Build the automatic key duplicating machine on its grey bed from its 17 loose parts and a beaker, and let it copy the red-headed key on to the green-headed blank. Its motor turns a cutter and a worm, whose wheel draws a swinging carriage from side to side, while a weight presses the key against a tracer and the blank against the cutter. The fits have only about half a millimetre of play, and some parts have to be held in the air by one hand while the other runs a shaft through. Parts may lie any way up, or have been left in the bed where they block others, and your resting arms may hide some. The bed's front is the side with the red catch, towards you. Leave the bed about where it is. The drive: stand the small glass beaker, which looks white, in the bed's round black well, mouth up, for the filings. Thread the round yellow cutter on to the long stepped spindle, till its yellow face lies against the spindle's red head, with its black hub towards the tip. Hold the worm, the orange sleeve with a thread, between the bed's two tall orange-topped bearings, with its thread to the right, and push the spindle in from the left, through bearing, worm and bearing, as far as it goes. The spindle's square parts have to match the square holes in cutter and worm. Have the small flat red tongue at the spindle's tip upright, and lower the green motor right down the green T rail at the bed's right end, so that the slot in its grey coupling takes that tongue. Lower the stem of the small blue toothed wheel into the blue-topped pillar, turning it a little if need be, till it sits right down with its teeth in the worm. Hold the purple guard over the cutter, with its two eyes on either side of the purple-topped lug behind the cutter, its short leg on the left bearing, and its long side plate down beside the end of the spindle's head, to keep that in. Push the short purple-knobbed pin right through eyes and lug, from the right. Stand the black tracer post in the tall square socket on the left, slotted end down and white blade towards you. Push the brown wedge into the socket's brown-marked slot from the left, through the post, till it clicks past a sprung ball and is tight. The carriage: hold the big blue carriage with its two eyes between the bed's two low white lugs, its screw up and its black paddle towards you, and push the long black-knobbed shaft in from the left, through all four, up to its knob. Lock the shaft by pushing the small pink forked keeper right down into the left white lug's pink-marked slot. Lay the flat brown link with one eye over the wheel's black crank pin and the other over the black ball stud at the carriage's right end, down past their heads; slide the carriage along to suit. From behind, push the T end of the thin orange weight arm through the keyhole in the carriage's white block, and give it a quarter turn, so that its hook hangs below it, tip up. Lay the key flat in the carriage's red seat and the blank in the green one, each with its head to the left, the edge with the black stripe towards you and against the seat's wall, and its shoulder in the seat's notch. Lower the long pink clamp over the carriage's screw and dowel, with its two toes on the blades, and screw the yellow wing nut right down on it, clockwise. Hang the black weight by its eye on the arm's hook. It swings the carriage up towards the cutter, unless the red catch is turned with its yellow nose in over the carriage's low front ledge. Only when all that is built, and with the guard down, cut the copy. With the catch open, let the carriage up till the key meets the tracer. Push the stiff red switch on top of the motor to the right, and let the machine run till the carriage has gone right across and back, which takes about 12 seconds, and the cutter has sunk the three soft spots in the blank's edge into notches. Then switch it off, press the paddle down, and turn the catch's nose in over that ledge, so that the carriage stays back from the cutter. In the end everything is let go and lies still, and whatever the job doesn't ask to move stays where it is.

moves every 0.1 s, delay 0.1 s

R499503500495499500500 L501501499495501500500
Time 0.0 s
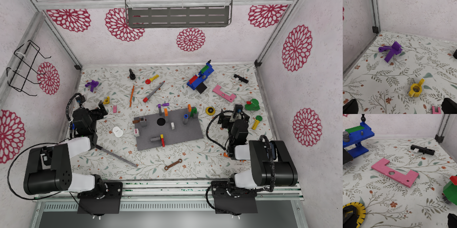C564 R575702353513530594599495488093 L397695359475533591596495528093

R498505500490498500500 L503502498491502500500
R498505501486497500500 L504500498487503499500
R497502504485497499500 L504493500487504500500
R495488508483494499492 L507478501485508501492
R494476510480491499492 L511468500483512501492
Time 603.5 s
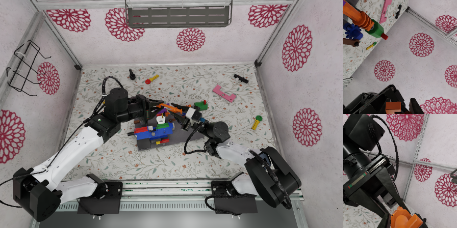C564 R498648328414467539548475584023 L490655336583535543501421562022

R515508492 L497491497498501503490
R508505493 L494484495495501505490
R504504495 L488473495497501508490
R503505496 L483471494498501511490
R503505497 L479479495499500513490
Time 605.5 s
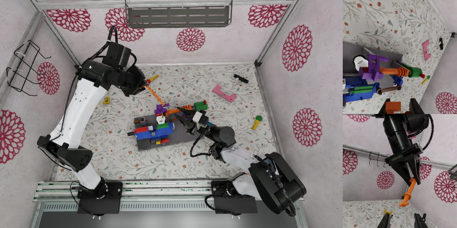C564 R503650325414467540548477584023 L472652356543583536571444543022

L477559508488513527490
L476561507487513527490
L476561505486514526490
L477563503485514525490
L477563501484513524490
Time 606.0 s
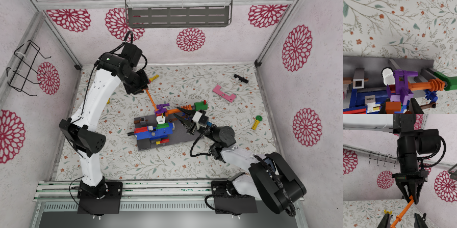C564 R503650325414468540548477585023 L469668362525594523589469532022

L480548497486509519490
L482548494486508517490
L484547492486508517490
L485544492486507515490
L489546494488505513490
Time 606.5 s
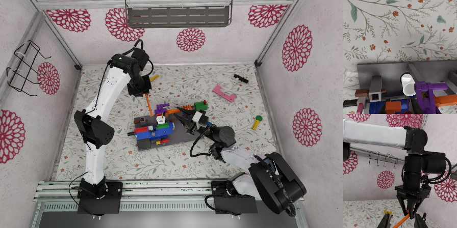C564 R503650325414468540548477585023 L466682364512599511596485522022

L491542494490503510490
L493538495492501509490
L493537497493500508490
L492535493492500508490
L491535488490500508490
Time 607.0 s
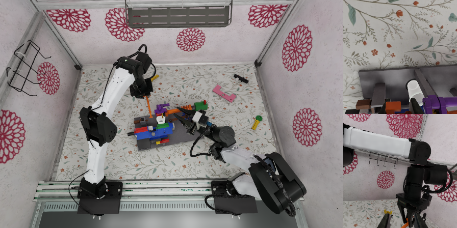C564 R503650325414468540548477585023 L466690365509599508598490519022

L490533485490500509490
L490531485490500508490
L490529484491500508490
L490526483491500508490
L491522484492500507490
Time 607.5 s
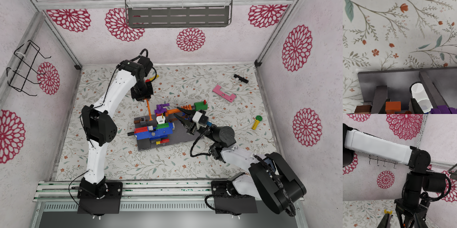C564 R503650325414468540548477585023 L465696364507600504598493520022

L492515486494500507490
L492512487494500507490
L492510487494500506490
L491510487494500506490
L491510487494500506490
L491509488494500506490
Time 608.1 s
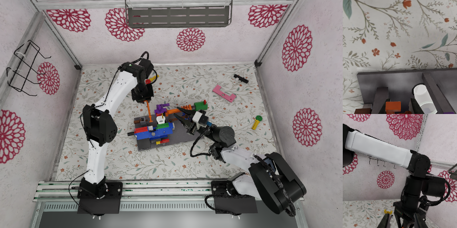C564 R503650325414468540548477585023 L465699363505600502598494519021

L494506490496500505490
L496504493497499503490
L498504496
L499502499
hold
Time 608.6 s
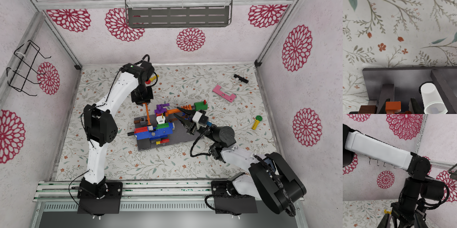C564 R503650325414468540548477585023 L464701360501600498598499519021

hold
hold
R499499510495503504500
R498498519490506507500
R495499526486507508500
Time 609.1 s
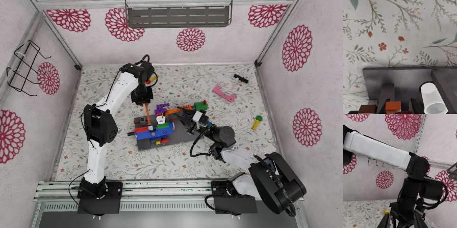C564 R503650326415467542550479584023 L463701360501600498598500520022

R491500529484505508500
R489499530484504507500
R488501530483503506500
R484497534480501505500
R480492538477499505500
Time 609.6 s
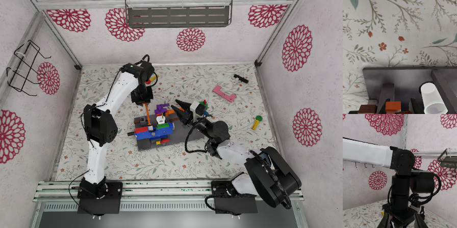C564 R501650335421470553557497582023 L463701360501600498598500520021

R481492533480499504500
R482493531477498502500
R482495530474496501500
R481493528471495500500
R482492525470495500500
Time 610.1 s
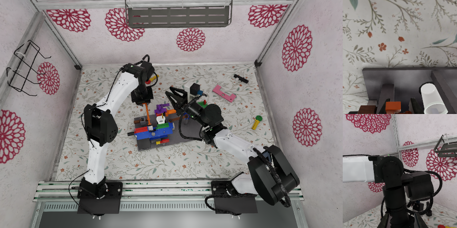C564 R495643347422479559556518581023 L464701360501600498598500520021

R481501518469494499500
R481505513468494499500
R482509509468495499500
R483511506468495498500
R483514503468495498500
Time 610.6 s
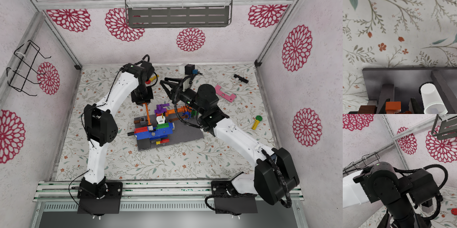C564 R490639354421498561554543572023 L464701360501600498598500520021

R483515499468495498500
R483516495468496498500
R484516493468497498500
R485516490468498498500
R487516489469499498500
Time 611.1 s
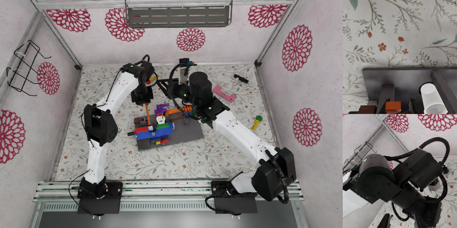C564 R486642354421522557556564553023 L464701360501600498598500520021

R489518487469500497500
R490518486469501497500
R490519484470501496500
R491520483470502496500
R493521481470503495500
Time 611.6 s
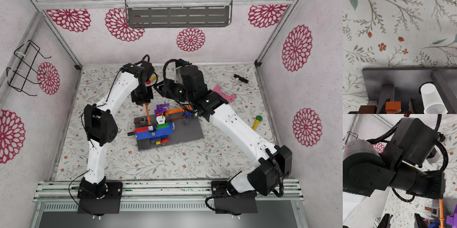C564 R484646350424543548560576526023 L464701360501600498598500520021

R494521479471504494500
R495521477471505493500
R496521476472506493500
R498523475472507492500
R500524475472507491500
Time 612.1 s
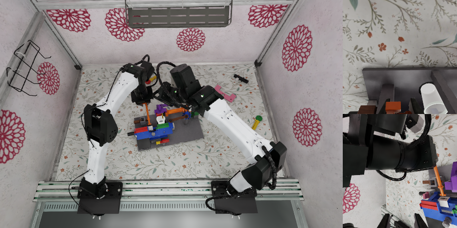C564 R483653343431563535566575498023 L464701360501600498598500520021

R500524474472508490500
R501524473473508489500
R502525470474508488500
R503526469474509487500
R503528470475509486500
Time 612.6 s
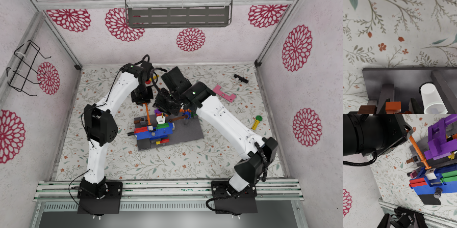C564 R483660334443579521574561471023 L464701360501600498598500520021

R503529470476509485500
R497535475478508486500
R491538479481508487500
R487540488485505490500
R486537495489503493500
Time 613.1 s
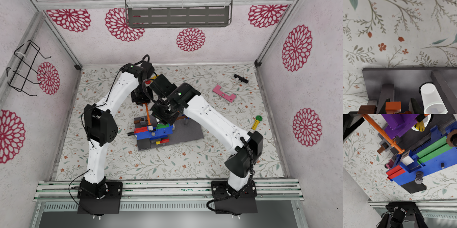C564 R482672325458591505578539452023 L464701360501600498598500520021

R488531500493502496500
R489525501495501498500
R489522500496501499500
R492523498495500498500
R494524497495500498500
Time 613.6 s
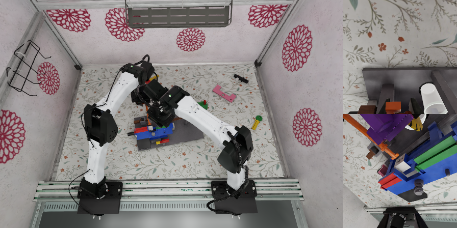C564 R479680325462592501579533448023 L464701360501600498598500520021

R496523496495500497500
R497521495495500497500
R496520495495499498500
R497521495495499497500
R497521495495499497500
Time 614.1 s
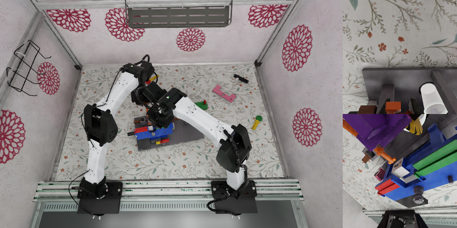C564 R478684326463593500579532448023 L464701360501600498598500520021

R497518495495500497500
R497515495495500498500
R498513495495500498500
R498512495495499498500
R499512494495499498500
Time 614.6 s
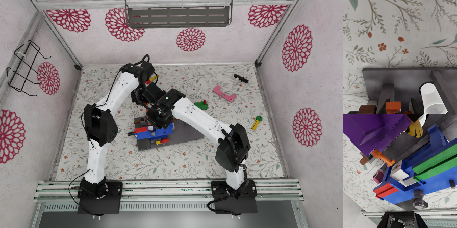C564 R478686326463593500579531448023 L464701360501600498598500520021

R499512494495500498500
R499510495496500498500
R499506495497500499500
R500503495
R500501496
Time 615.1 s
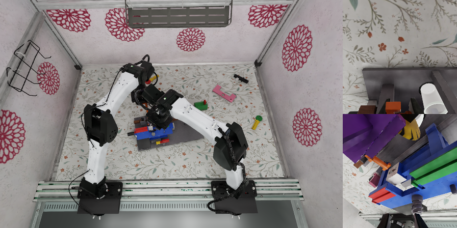C564 R477689325465594498580529447023 L464701360501600498598500520021

R501500497
R500498498
R500498499
hold
hold
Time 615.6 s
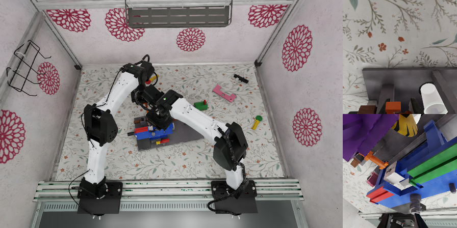C564 R477689325465594496580528446023 L464701360501600498598500520021

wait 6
L500501497
L501502494500500499490
L500503493
L500499494
L501492498503500498490
L502489499503500498490
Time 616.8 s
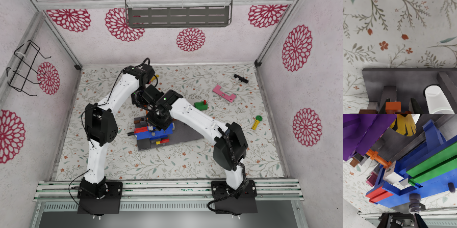C564 R478689324465594496580527446023 L463705359500600495598501520021

L502488498503500498490
L501486498503500498490
L501488498
L502491498
L501497498
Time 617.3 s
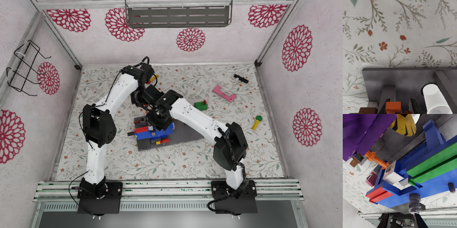C564 R478689324465594496580527446023 L463702359501600499598499520021

L501502498
L501503498
L501502499
L501502499
L500502500
L500502500
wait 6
L501502500
L501501501
L501501501
L502501500
L502501501
L502501501
L501501502
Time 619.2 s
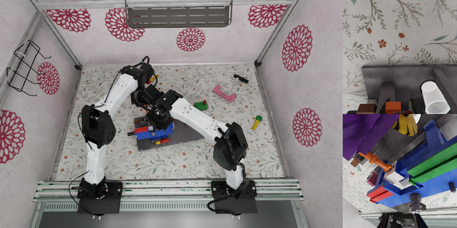C564 R477689325465594496580528446023 L464701358502600499598499520021

L501501502
L500502502
L500503501
L500503500
hold
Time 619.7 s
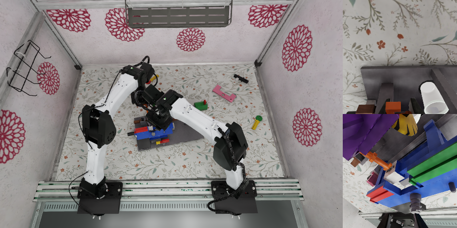C564 R477689325465594496580528446023 L464701359502600499598499520021

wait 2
L499499499
L499499498
L499499498
L499499498
L499499498
L498499498
L499499498
L499499498
L499499498
L499499498
L499498499
L500497500
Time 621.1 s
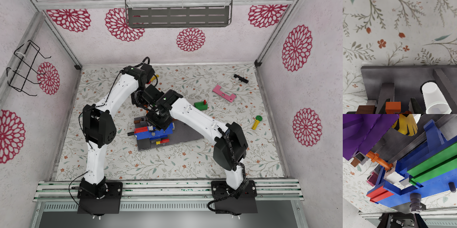C564 R477689325465594496580528446023 L464702358501600498598499520021

L500496500
L500496500
L500496500
L500495500
L501495500
L501495500
L501496500
L501497501
hold
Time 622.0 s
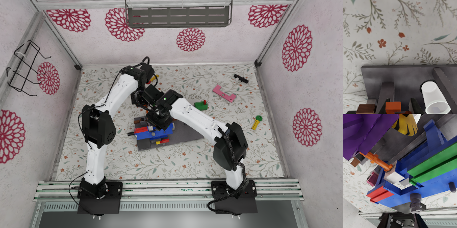C564 R477689325465594496580528446023 L464702358501600498598499520021

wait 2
L501500500
hold
L501500499
L501500498
L501501496
L500501493
L500502493
L500503494
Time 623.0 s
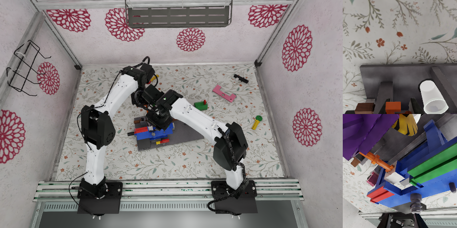C564 R477689325465594496580528446023 L464701358502600500598498520021

L500505495
L499505495
L499505495
L499505495
L499504495
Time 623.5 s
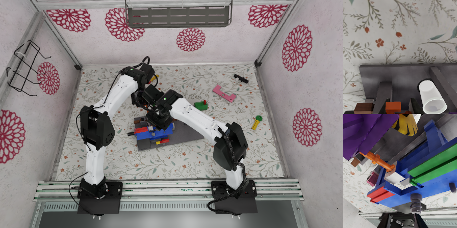C564 R477689325465594496580528446023 L465701358503600501598497520021

L499503495
L498502495
L499502495
L499502495
L499502495
L499502495
L499502495
L499502495
L499502495
L499502495
L499501495
L499501495
L499501496
L499501496
L496501497497501501490
L494500498497501502490
L493500498497501502490
L494499501
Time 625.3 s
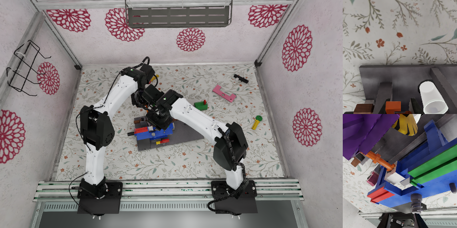C564 R477689325465594496580528446023 L464701358502600501598498521022

L496499505498500500490
L497499508
L497499507
L497499507
L497499508
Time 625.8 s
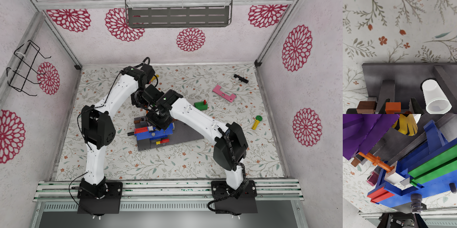C564 R477689325465594496580528446023 L464701357500600498598500521022

L497499508
L497499508
L497499507
L498498506
L499498506
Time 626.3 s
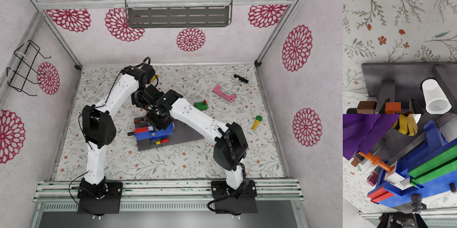C564 R477689325465594496580528446023 L464701357500600497598500519022

L498499505
L499500505
L499502506
L499502505
L500502505
